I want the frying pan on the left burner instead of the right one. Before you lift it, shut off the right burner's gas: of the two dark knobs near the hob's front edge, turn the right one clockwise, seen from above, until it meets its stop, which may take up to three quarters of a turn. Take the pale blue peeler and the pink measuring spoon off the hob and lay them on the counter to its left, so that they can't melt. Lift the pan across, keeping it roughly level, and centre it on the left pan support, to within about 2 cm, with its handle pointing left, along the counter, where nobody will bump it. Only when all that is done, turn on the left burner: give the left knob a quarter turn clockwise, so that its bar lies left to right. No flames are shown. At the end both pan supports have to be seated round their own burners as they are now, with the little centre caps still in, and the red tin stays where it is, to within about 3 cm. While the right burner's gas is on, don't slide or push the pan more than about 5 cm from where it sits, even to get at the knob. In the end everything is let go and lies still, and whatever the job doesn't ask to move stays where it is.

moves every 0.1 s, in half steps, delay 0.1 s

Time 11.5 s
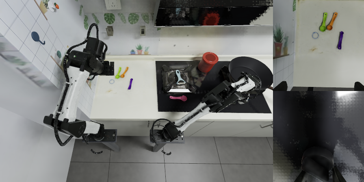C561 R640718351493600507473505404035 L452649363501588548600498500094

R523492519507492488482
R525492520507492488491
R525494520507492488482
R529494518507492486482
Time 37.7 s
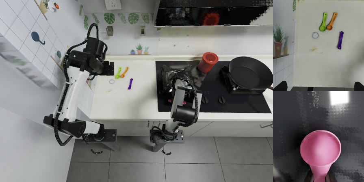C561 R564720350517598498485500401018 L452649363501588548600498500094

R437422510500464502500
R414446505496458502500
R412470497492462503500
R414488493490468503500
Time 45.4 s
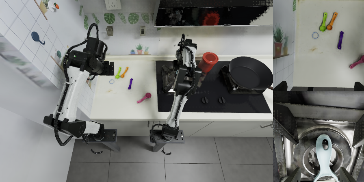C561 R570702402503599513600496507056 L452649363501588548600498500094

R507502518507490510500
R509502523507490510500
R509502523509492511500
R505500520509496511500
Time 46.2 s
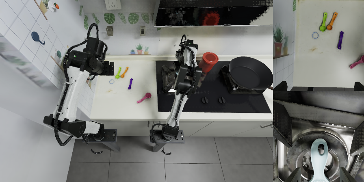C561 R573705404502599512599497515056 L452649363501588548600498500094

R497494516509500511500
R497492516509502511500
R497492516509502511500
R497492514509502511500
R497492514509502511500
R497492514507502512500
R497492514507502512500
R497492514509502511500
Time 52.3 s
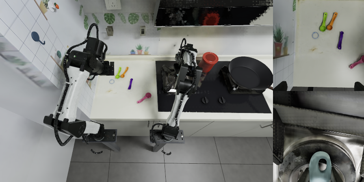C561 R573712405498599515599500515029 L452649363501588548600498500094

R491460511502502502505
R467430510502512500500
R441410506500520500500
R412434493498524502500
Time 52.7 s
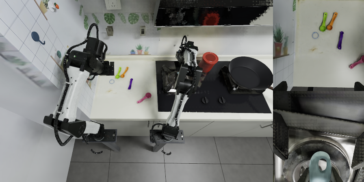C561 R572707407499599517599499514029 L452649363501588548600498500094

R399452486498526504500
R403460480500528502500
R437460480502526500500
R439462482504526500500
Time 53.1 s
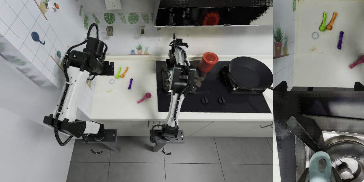C561 R557705407499599513600500507029 L452649363501588548600498500094

R435464486504528498500
R417468485504528498500
R431468488506522498500
R433468486506522500500
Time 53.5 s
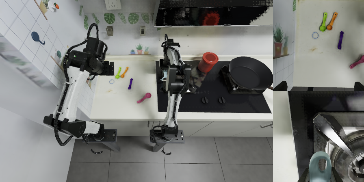C561 R548705406501599512600499499029 L452649363501588548600498500094

R437468488508526500500
R425468489510528499500
R438466490510524499500
R434472494510524499500
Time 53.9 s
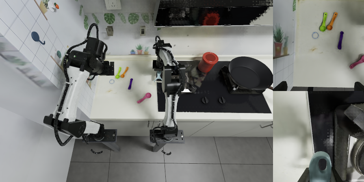C561 R534706404503599510600498491029 L452649363501588548600498500094

R436476496510528499500
R430482496510530499500
R424504497510532499500
R430524498510532501500
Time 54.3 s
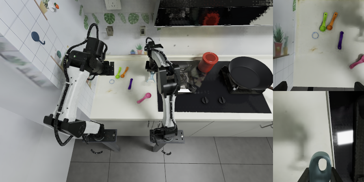C561 R525706402505599511599497484029 L452649363501588548600498500094

R444538501508534500500
R468552502506530498500
R483552509506526498500
R494552508504520498500
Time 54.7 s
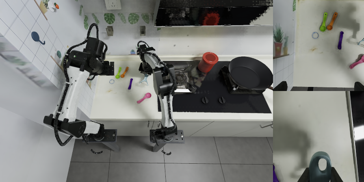C561 R514711401506599512596498472029 L452649363501588548600498500094

R495542510504516498500
R494534508504512498500
R494526506504510498500
R494524504504508498500
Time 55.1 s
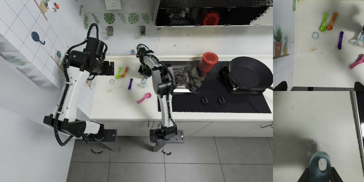C561 R514716401507599512594497466029 L452649363501588548600498500094

R494524502502506498500
R496528502
R496530500
R496528500
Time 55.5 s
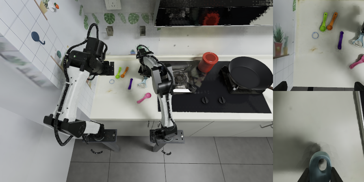C561 R514719402507599512594498465029 L452649363501588548600498500094

R496520500502504498519
R496512502502504498519
R496510500502504498512
R496508500
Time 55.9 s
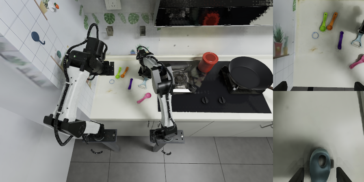C561 R514721402507599512594498465047 L452649363501588548600498500094

R496510498
R496508498
R496508498
R496508498
R496508498
R496508498
R496508498
R496508498
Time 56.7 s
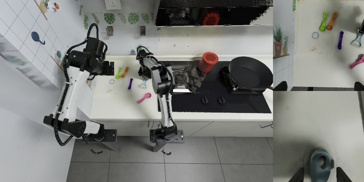C561 R514721402507599513594498465047 L452649363501588548600498500094

R496506498
R498504500
hold
R502504500
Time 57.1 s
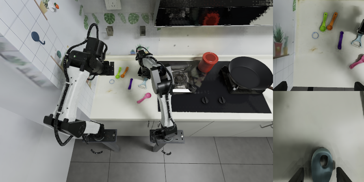C561 R513721402508599513593497464047 L452649363501588548600498500094

hold
R502504500
R502504500
R502504498
R502504498
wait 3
R502462500502506498500
R502422500502510496500
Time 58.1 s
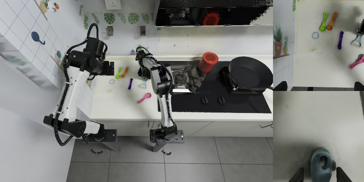C561 R513722402508599513593497464047 L452649363501588548600498500094

R512376497508522493500
R521340491513530489500
R550342467515540485505
R546372465513532487505
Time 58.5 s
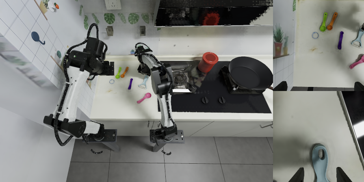C561 R515711403514598515589495454048 L452649363501588548600498500094

R567378456515534487500
R579406453515534487500
R594424446515536487500
R606434444517536487500
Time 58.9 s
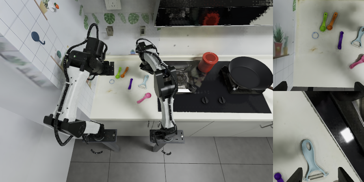C561 R521699398522596518580493441051 L452649363501588548600498500094

R582444463515528489500
R578448471519526491500
R578452473523526491500
R591454462525528492500
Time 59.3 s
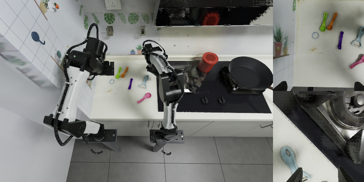C561 R532696392530594517572490431051 L452649363501588548600498500094

R578450477525524492500
R575448481529524492500
R577452479529524492500
R590456470529526490500
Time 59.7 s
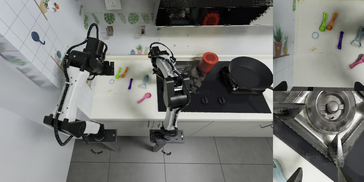C561 R544695385536591518562491422051 L452649363501588548600498500094

R573452479527522492500
R573452483531522492500
R575454479531522490500
R590458468531526490500
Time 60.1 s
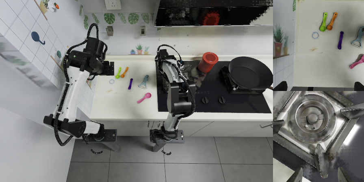C561 R555693379542588520553495415051 L452649363501588548600498500094

R573454479529520490500
R573452483531520490505
R575454481531518488505
R590458470531522488500
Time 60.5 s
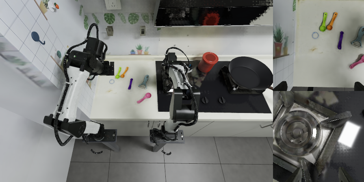C561 R566692374547585523542501409054 L452649363501588548600498500094

R574456477527516488500
R571454480529514488500
R575454481531514486500
R588456471531518486500
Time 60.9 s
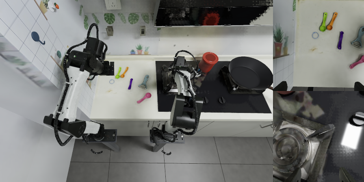C561 R577691369553582524532508405055 L452649363501588548600498500094

R569454480529512488500
R569452486529510486500
R571454482531510486500
R584454475535514486500
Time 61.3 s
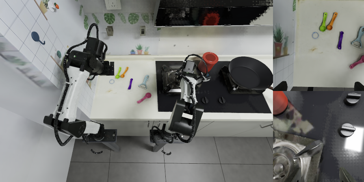C561 R588690363559577525522515403055 L452649363501588548600498500094

R565454486531508488500
R563450492533506488500
R567452492535504488500
R579452481539508486500
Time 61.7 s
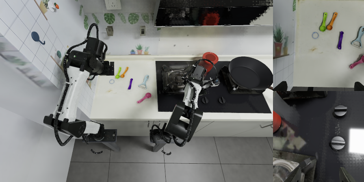C561 R599690357564573525512523403055 L452649363501588548600498500094

R563452490535504486500
R562446496535502484500
R568442496537502482500
R583442483539506482500
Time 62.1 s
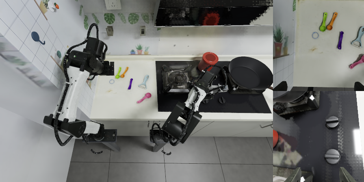C561 R610690352568569526504532405055 L452649363501588548600498500094

R565444492535502482500
R564444496535500482500
R570446496535498482500
R585448485537502480500
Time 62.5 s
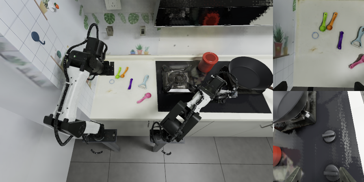C561 R619688347571564528498543410055 L452649363501588548600498500094

R569456492531500482500
R566454496531498482500
R572450494535498480500
R587446483537502480500
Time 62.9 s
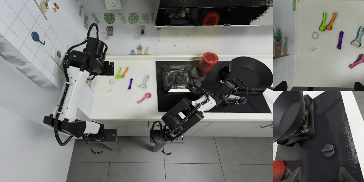C561 R631688341575558530492554416055 L452649363501588548600498500094

R571444492533500480500
R574434499536500476505
R584424499540500474505
R601422490544504473500
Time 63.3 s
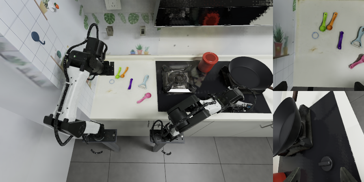C561 R640690336577555531486562423059 L452649363501588548600498500094

R584418495538502472500
R586414505538500470500
R594412508540500468500
R610416503544502469500
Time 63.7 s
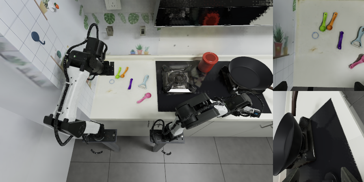C561 R651691333581550532483572433060 L452649363501588548600498500094

R586422503536500470500
R584422509536500470500
R589420518538498468500
R607424517542502469500
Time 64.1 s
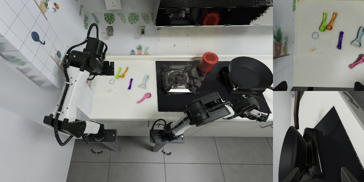C561 R663692332584543534481581444060 L452649363501588548600498500094

R585428511534500470500
R583430515534500470500
R587428523536500470500
R602432528538500468500
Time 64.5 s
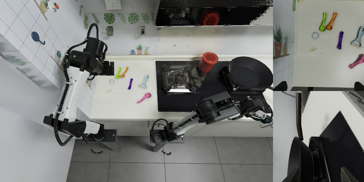C561 R675694334587536535481588456060 L452649363501588548600498500094

R579434523532498472500
R575438525530498474500
R580434531528498474500
R590434536526496472500
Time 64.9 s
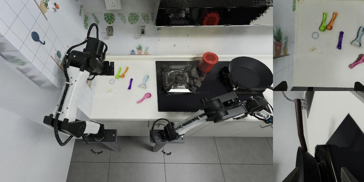C561 R686696337589529536482593469060 L452649363501588548600498500094

R588442536520496475500
R580446535513496479500
R572444535509494481500
R546446529507494484500
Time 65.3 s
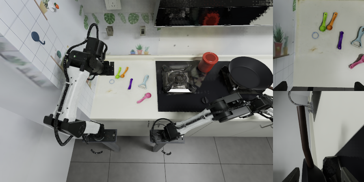C561 R698696340591522536486596476060 L452649363501588548600498500094

R534458528505494488500
R530466528503494490500
R534466528503494490500
R531468524501494490500
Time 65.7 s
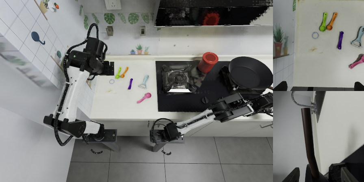C561 R706694343591518537489597478060 L452649363501588548600498500094

R527466520501494490500
R525464520501494490500
R523462519501494490500
R523464519501494490500
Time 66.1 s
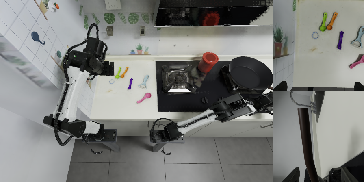C561 R709695345591519537489597478060 L452649363501588548600498500094

R521464521501494490500
R515464519501494490500
R509464517501494490500
R507462514501494488500
